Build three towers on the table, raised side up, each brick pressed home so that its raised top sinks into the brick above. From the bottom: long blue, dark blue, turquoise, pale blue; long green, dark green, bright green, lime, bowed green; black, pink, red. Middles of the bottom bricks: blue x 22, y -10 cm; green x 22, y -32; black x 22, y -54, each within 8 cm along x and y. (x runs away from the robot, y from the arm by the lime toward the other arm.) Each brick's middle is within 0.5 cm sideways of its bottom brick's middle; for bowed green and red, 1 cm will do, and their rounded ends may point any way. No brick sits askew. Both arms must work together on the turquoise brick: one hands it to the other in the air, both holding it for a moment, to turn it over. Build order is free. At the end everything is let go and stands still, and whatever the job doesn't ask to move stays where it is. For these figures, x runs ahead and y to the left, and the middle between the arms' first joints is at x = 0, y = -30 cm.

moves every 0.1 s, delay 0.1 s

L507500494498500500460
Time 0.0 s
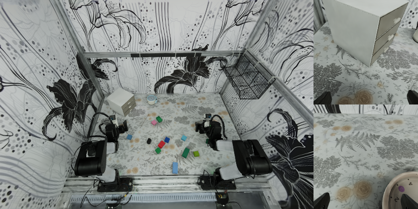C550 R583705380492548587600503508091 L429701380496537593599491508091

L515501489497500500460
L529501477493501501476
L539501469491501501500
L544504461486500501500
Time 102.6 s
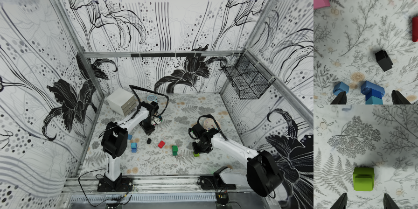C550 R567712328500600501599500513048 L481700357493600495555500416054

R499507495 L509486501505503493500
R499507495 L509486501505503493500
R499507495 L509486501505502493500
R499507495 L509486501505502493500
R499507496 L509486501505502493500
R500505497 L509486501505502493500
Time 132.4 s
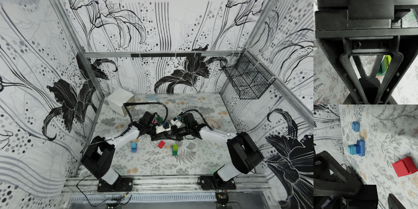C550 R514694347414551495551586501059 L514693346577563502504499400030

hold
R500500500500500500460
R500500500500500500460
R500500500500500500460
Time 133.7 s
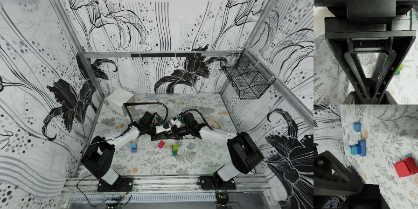C550 R514694347414551495551586501031 L514693346577564503504499400031

L500500500500500500517
hold
R499498499
R499498499
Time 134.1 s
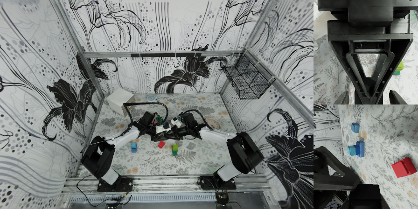C550 R514695347414552496552586500031 L514693346577564503504500400048

R499498499
R500498499
R508494499 L492494499
R515490499 L484488500
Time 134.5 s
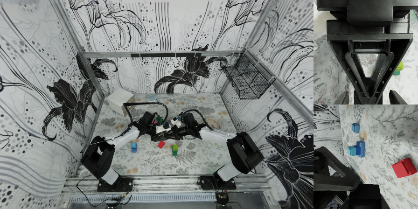C550 R514695347414552496552586500031 L514693346577564503504499400048

R528491498500499496490 L472486511498497503500
R538494495499498492490 L462486524497493506500
R548506492499497481490 L465505540493484515500
R555516491499496471490 L472527549488477523500
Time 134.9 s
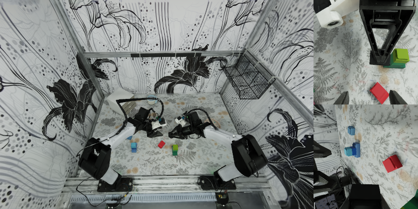C550 R525694349418558499558582499031 L505685355574566511514501401048

R559526489499496461490 L478548554483470530500
R562531486498496456490 L477557554481465533500
R565534485498496452490 L473554553482464533500
R568534487497497451490 L473548552484464532500
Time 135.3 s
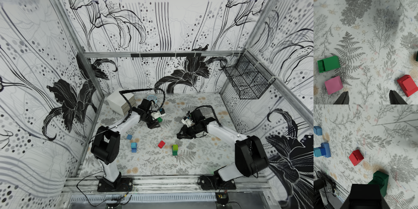C550 R540701348445584500584555501031 L500697375549585519542496409048

R568534489497498453490 L474546543487469527500
R567533491497498455490 L474547533488474523500
R558533492497498463490 L476545514490483517500
R549535491497498470490 L482540504492489512500
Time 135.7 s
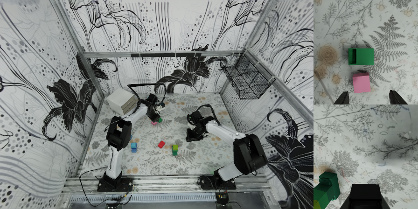C550 R558711348483599502599517501031 L497708390525594521563500422048

R534532490496498480490 L487529496494494508500
R521527493497498488490 L490520496495496505500
R510518498498498493490 L492517495496497504500
R506514498498498496490 L493517495496497503500
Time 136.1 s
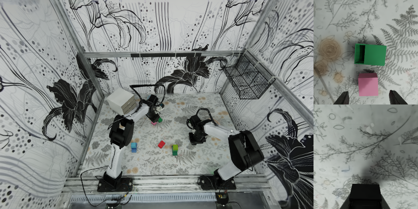C550 R565720346498600500600502501031 L495710390521596520566501425048

R504512497498499497490 L493517495496498503500
R504512495497499497490 L493517495496498503500
R504511493496499497490 L494517495496498503500
R505511493496499497490 L494517495496498503500
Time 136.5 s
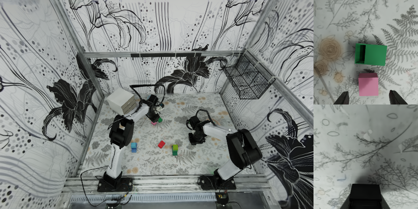C550 R565722347498600501600502501031 L495711390521596520566501425048

R505509493496499498490 L493517495496498503500
R505507492496499498490 L493517495496498503500
R504507492496499498490 L494517495496498503500
R504507492496499498490 L493517495496498503500
R504507492496499498490 L494517495496498503500
R504507492496499498490 L493517495496498503500
R504507492496499498490 L493517495496498503500
R504507492496499498490 L494517495496498503500
R504507492496499498490 L494517495496498503500
R504507492496499498490 L493517495496498503500
R504507492496499498490 L493517495496498503500
R504507492496499498490 L494517495496498503500
R504507492496499498490 L494517495496498503500
R504507492496499498490 L494517495496498503500
R504507492496499498490 L493517495496498503500
R504507492496499498490 L494517495496498503500
R504507492496499498490 L494517495496499503500
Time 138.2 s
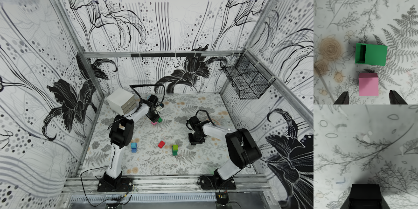C550 R565722347498600501600502501031 L495711390521596520566501425048

R504507492496499498490 L494517495496499503500
R504507492496499498490 L494517494496499503500
R504507492496499498490 L494516495496499503500
R504507492496499498490 L494516494496499503500
R504507492496499498490 L495516495496499503500
R504507492496499498490 L495516495496499503500
R504507492496499498490 L495516495496499503500
R504507492496499498490 L495515495496499503500
R504507492496499498490 L495514495496499502500
R504507492496499498490 L495512495496499502500
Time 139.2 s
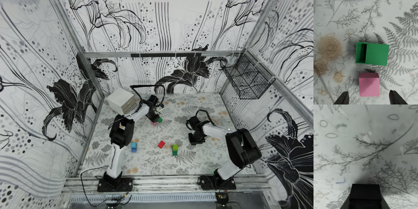C550 R565722347498600501600502501031 L494712390520596519567501425048

R504507492496499498490 L496510495497499502500
R504507492496499498490 L496510495497499502500
R504507492496499498490 L496510495497499502500
R502503496498499499517 L495512495497499502500
R500499500500500500517 L495514495497498502500
R500492500500500500516 L495517495497498501500
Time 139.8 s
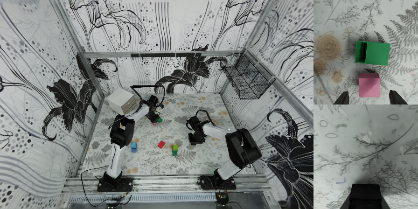C550 R564722348498600502600502502046 L494713389519597518567501426048

R501485498 L496518497
R501474496 L498519499
R501465497 L499518501
R502466496 L499516502
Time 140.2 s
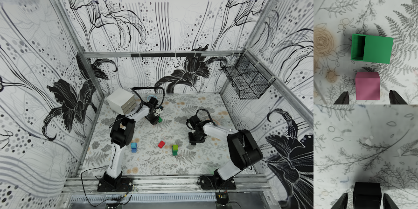C550 R564718349497600505600503502047 L493718388518597517568500426048

R503473493496500499500 L499513501
R504485489495500498500 L499510501
R504492489495500498500 L499509501
R503494491496500498500 L499507501
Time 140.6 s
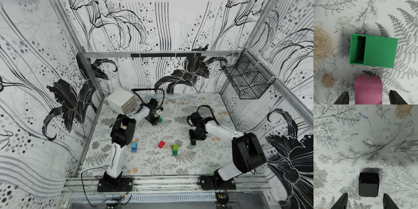C550 R564712349497600505600503502047 L493720389518597517568500426048

R503494493496500499500 L498507500
R503494494497500499500 L498507499
R502493495497500499500 L498507499
R502494495 L498507499
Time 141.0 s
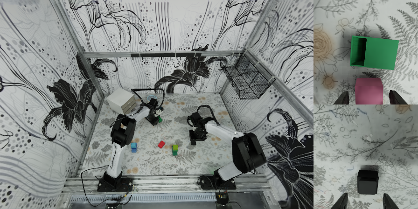C550 R564712349497600504600503502047 L493720389518597518568501426048

R502494495 L498507499
R502494496 L498506499
R502493496 L498506499
R501493496 L499503499
R502493496
